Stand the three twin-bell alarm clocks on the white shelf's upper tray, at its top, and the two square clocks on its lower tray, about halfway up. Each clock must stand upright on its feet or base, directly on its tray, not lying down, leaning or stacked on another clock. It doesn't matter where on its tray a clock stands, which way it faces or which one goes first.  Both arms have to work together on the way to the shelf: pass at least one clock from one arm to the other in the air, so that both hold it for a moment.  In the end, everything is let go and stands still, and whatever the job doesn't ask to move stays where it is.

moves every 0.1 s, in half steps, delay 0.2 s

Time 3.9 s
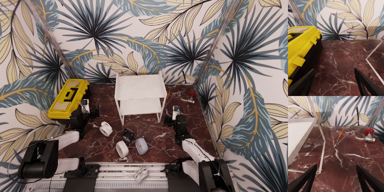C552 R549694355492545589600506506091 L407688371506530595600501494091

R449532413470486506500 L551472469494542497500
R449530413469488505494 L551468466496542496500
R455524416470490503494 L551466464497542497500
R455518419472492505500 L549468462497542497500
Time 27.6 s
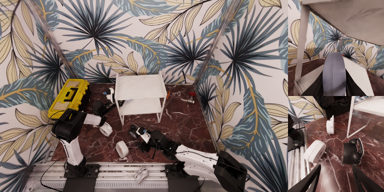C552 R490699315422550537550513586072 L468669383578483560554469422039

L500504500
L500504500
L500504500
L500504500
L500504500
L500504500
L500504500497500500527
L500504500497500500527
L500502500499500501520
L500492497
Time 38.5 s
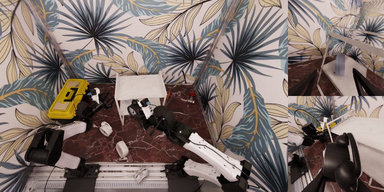C552 R492642332429538560568514572041 L447660375567491573568469434083

R541442544482524481490
R537454561481526480490
R527486576479524481490
R517514580479520481490
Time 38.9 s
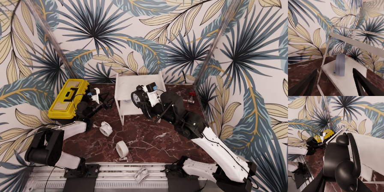C552 R498617337437537568576515563041 L447660375567491573568469434083

R511534577478516482490
R499544578479512484490
R490546580482510487490
R486546576485508490490
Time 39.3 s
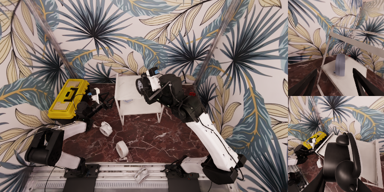C552 R502614350447542573584515553041 L447660375567491573568469434083

R476550571488504492490
R474552563490500493490
R471542549493498496490
R473538542
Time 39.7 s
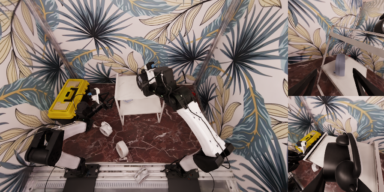C552 R500620363453549573588514546041 L447660375567491573568469434083

R475534534
R479532528
R482544522
R484554518493498496490
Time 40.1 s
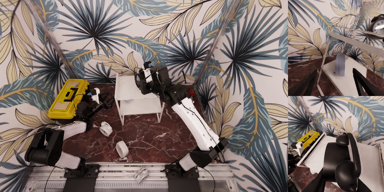C552 R498622367453549574588514546041 L447660375567491573568469434083

R487556515493498496490
R490546512496498496490
R491540508
R494534505
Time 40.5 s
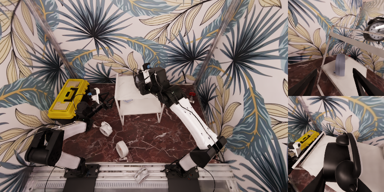C552 R497626368453549573588514546041 L447660375567491573568469434083

R496532504
R497524500
R499514499
R500512497
